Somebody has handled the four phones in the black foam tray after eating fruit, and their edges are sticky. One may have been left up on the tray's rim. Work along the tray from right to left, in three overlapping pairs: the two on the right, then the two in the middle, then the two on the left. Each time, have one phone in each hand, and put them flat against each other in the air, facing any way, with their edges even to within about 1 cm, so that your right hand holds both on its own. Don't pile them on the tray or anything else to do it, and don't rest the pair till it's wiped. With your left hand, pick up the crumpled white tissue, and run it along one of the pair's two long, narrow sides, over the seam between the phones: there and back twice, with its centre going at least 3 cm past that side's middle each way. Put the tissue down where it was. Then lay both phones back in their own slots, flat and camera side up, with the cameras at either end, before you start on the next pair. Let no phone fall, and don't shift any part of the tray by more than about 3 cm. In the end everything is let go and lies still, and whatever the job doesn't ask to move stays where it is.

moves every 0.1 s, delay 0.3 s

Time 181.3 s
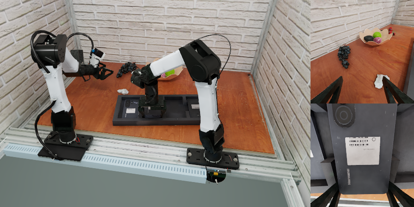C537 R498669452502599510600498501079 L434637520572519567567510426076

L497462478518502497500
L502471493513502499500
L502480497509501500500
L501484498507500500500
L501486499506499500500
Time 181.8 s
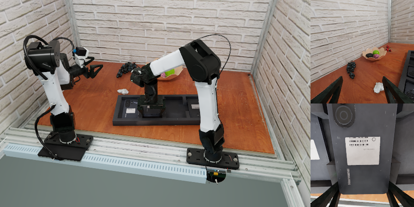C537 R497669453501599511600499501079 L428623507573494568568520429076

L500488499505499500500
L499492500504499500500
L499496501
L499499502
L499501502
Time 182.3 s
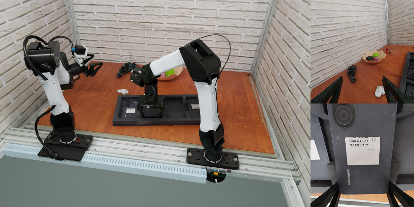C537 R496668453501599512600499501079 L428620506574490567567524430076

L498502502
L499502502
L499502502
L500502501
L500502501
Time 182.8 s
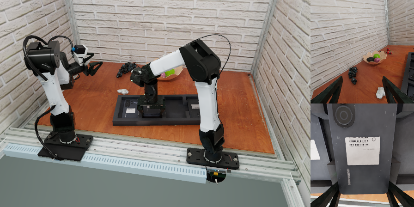C537 R496668453501599511600499501079 L428619506573489567567525431076

L500502501
hold
hold
hold
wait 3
R501502503
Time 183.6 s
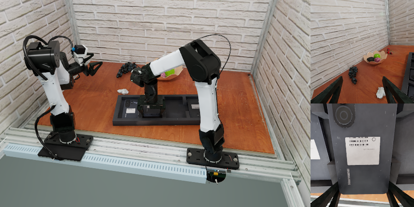C537 R497668453501599511600499500079 L428619506573490568568525431076

R501504506501499500490
R500507507503499501490
R499510507506499501490
R500512503506498500490
R502514500506499499490
R502512500506499499490
R502510499505499499490
R502508499504499499490
R503507499
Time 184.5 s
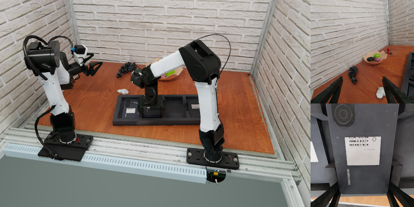C537 R496671454500599515600500500079 L428619506573490568568525431076

R503506499
R503506498
R503505498
R503505498
R502504499
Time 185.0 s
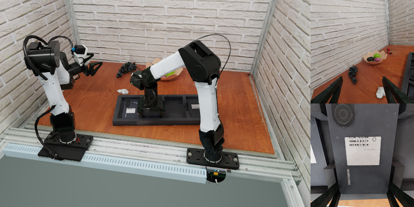C537 R496671454501599516600499500079 L428619506573490568568524431076

hold
hold
hold
hold
hold
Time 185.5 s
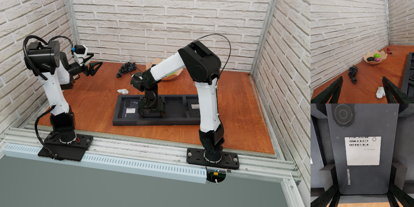C537 R497673454501598518600499501079 L428619506573490568568524431076

R501499499500500500514
R501498499
R501494500
R501491499500500500496
R500485500503500500500
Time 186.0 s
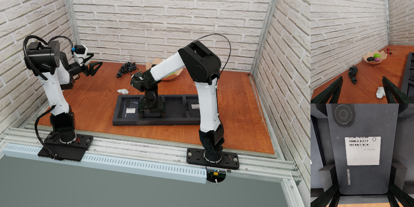C537 R497673454501598519600499501084 L428619506573490568568524431076

R500480500505500499500
R501482501503499498500
R503486503499499497500
R504490514497500497500
R504492522496500497500
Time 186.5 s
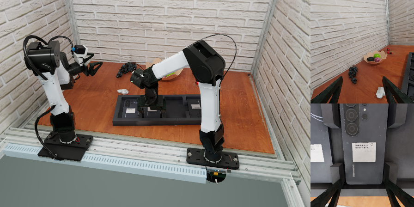C537 R496666455499596526600501503082 L428619506573490568568524431076

R504496529495500496500
R505503529493500495500
R504509526492500495500
R504509525492500496500
R502514514493500497500
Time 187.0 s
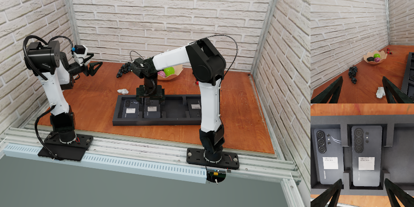C537 R494658467497595531600502503082 L428619506573490568568524431076

R502521505493500498500
R504528494492500498500
R505533491491500498500
R505532490491500497500
R503527490491500498500
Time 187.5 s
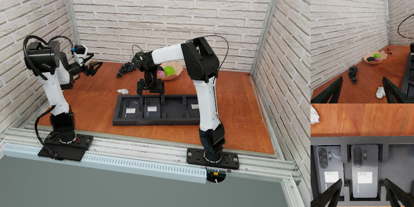C537 R495657475499595532600501502082 L428619506573490568568524431076

R501523492492500498500
R502521492492500499500
R503521492492500498500
R503522492492500498500
R502519492492500498500
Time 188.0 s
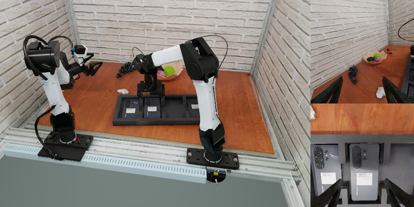C537 R496660475499595531600500502082 L428619506573490568568524431076

R502513493494501499500
R502505496497501500500
R502500497
R502499498
R501498499
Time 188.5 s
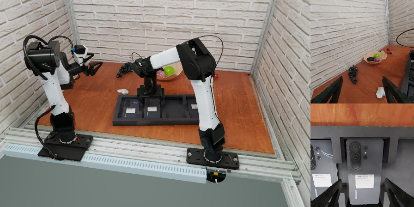C537 R496665473501597525600499503082 L428619506573490568568524431076

R501498500
R500498500
R500497501
R500497501
R500497501
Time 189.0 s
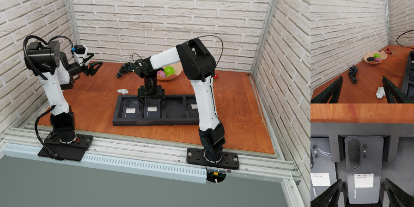C537 R496666472501597524600498503082 L428619506573490568568524431076

R500498501
R500498501
R500498501
R500498501
R500498501
R500498501
R500498501
R500498501
R499503502501500501511
R499509503502500501511
R500513503501500501506
R501515502
R500513503
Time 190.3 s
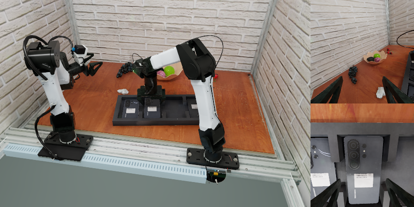C537 R496667472501597524600498502092 L428619506573490568568524431076

R499514502
R497510502
R497508502
R497506502
R498506501
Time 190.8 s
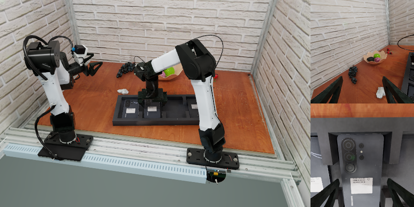C537 R497670472501597524600499501092 L428619506573490568568524431076

R498506500
R498507500
R499506500
R499507499
R500507499
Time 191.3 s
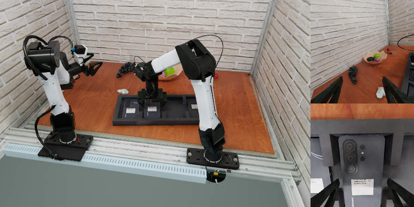C537 R497670473500597525600500501092 L428619506573490568568524431076

R500506498
R500503499
R500501499
hold
hold
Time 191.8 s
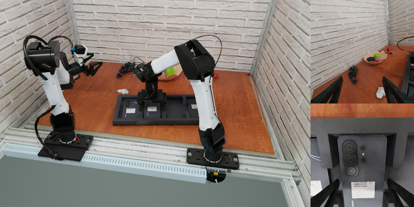C537 R497672473500597525600499501092 L428619506573490568568524431076

R500500499499500499460
R500500499499500499460
R501500500499501499460
R501500500499501499460
R501500500499501499460
hold
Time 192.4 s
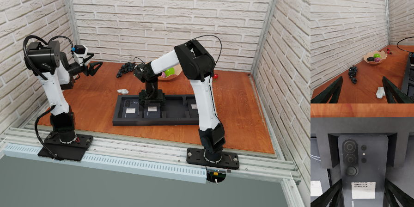C537 R497672473500597525600500502078 L428619506573490568568524431076

hold
R501499500
R501497500
R502492500
R503487499499500499490
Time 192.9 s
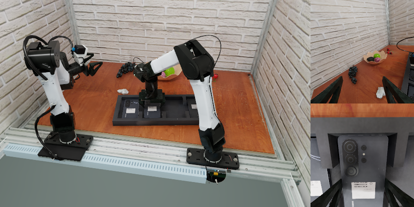C537 R497672473501597524600499502078 L428619506573490568568524431076

R505477499498500498490
R505467500
R502461508502500501490
R500459513504499504490
R515466507502497504490
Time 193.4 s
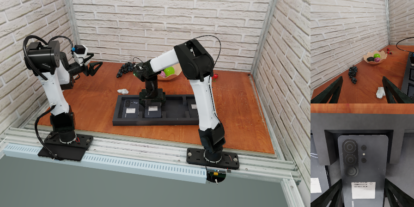C537 R498669471504598520600495502078 L428619506573490568568524431076

R529472501500495505490
R548476493497495504490
R558477487496495504490
R555481489498496504490
R547486491499498504490
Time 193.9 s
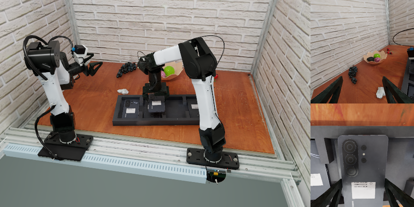C537 R507663473504599515600495501078 L428619506573490568568524431076

R528497494501497504490
R514505495502497504490
R501503498503496504490
R495495503505497505490
R493489508507498505490
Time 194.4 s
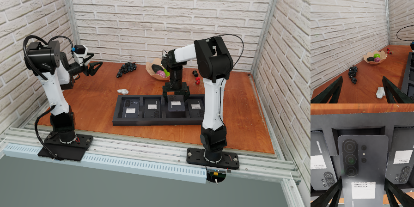C537 R527664469505600507600495499078 L428619506573490568568524431076

R494489507507498504490
R495489505506498504490
R496489505506498504490
R497490504505499503490
R498492502504499502490
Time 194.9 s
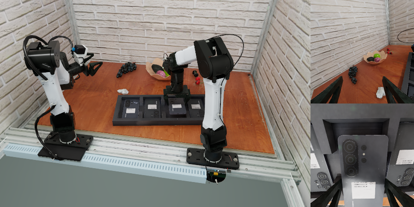C537 R527665468504600507600496501078 L428619506573490568568524431076

R498496501
hold
hold
hold
R500506500
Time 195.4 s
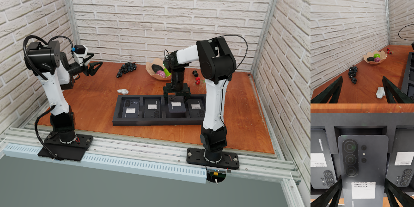C537 R526662469501599512600499502078 L428619506573490568568524431076

R499512500
R499517500
R499519501
R499518502
R498516504
R498513509
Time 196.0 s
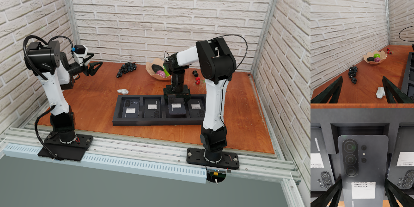C537 R526665469501599512600499502078 L428619506573490568568524431076

R498510513
R497507517
R495502522
R496502519
R499506512
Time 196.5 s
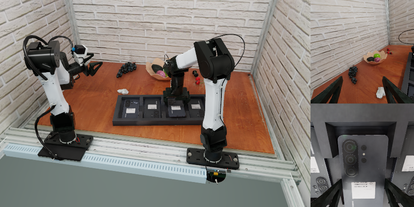C537 R526669470501599512600499502078 L428619506573490568568524431076

R498510507500501499490
R496511507
R496511506503501500490
R498513507504501500490
R498513507506501500490
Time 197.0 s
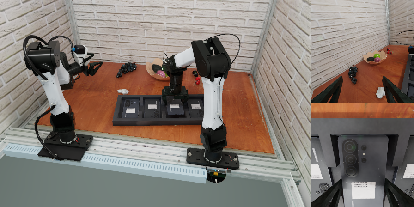C537 R525669474500599512600499502078 L428619506573490568568524431076

R498509506506501500490
R498506505507501499490
R498504504507501499490
R499504503507501499490
R499503501507501499490
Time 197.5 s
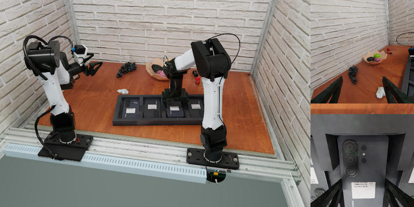C537 R525672473500599516600500503078 L428619506573490568568524431076

R499503499506502499490
R499502498504502499490
R500500498503502499490
hold
hold
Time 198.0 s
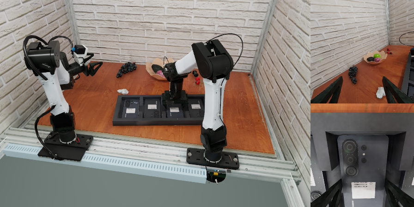C537 R525674473500597523600500503078 L428619506573490568568524431076

hold
hold
hold
hold
R501499502
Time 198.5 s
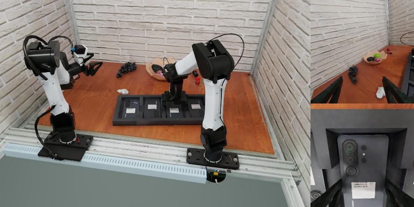C537 R524674472500597523600500502078 L428619506573490568568524431076

hold
hold
hold
R500500501500500500514
R500500501500500500514
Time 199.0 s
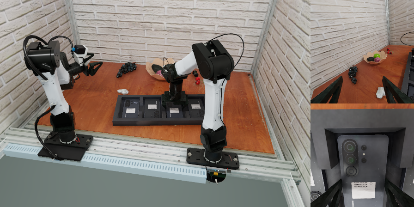C537 R525674472501597524600499501078 L428619506573490568568524431076

R500500501500500500513
hold
hold
hold
R500499498
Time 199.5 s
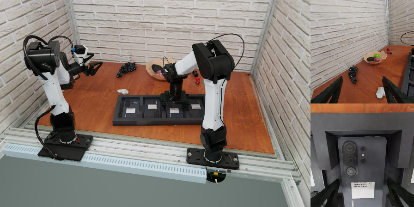C537 R525673473501597525600498501091 L428619506573490568568524431076

R501497497498499500500
R502489494496499499500
R503481491495499498500
R497467494496501499500
R491459496496502499500
R468464503497503500500
R449473507497504500500
R434489503496504499500
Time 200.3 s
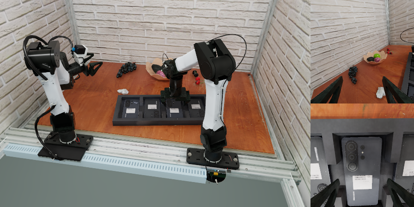C537 R524665473502597524600498500091 L428619506573490568568524431076

R430504498493504496500
R431512490493505495500
R431511487495505495500
R435513484497504496500
R438516483498502497500
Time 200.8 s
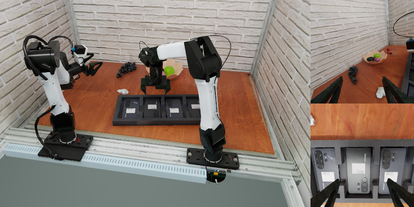C537 R494655478498597526600502502091 L428619506573490568568524431076

R462527486498502496500
R483536490498502495500
R501531496498502494500
R506523501499502495500
R506518501499502495500
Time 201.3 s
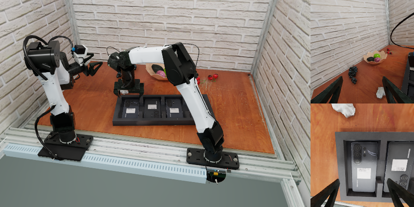C537 R468659471496597525600503504091 L428619506573490568568524431076

R507518501498502495500
R507518500498501495500
R507518500497501495500
R506515499498501496500
R505509499498501497500
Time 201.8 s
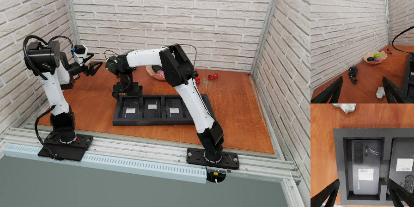C537 R468661472498596526600502503091 L428619506573490568568524431076

R504503500
R502500500
R502500500
hold
hold
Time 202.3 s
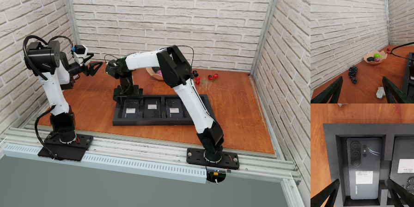C537 R469665472501597524600499502091 L428619506573490568568524431076

hold
hold
hold
R499498501
R499498501
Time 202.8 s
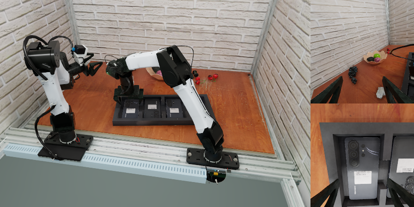C537 R470665471502597524600498502091 L428619506573490568568524431076

R498504502501500502500
R497509503
R498515502
R500520500
R502523498
R502521498
R500517499
R499514500
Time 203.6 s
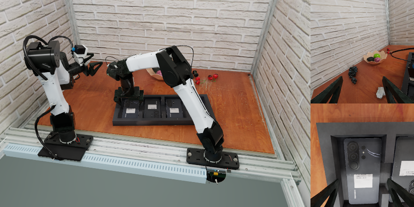C537 R470669472501597524600498501091 L428619506573490568568524431076

R498510500
R499508499
R500507499
R501507498
R501505498
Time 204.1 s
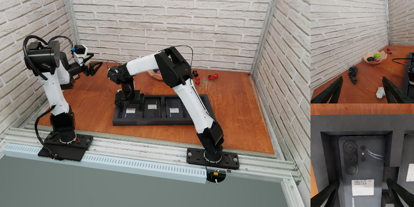C537 R470672472501597525600499501091 L428619506573490568568524431076

R500503499
hold
hold
hold
hold
